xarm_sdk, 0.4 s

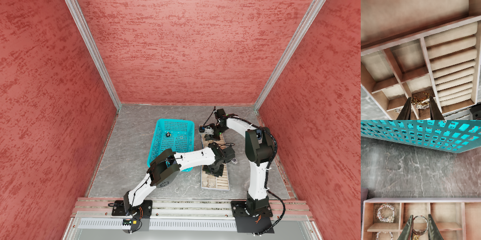R 402 -113 47, 1 51 -86, 100 7 6, 21. L 165 -124 47, -4 -13 -99, -34 -93 13, 25. Camera -122 62 880, 63 0 -77, 1 -100 0
right.set_servo_cartesian([401.9, -113.4, 46.9, 176.1, -30.6, 96.2])
right.set_gripper_position(181)
left.set_servo_cartesian([165.2, -123.6, 47.2, 172.4, -0.5, -20.0])
left.set_gripper_position(215)

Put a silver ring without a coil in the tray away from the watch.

right.set_servo_cartesian([398.1, -113.5, 46.0, 177.2, -30.4, 95.7])
right.set_gripper_position(146)
left.set_servo_cartesian([165.6, -124.0, 47.1, 172.4, -0.7, -20.0])
left.set_gripper_position(161)
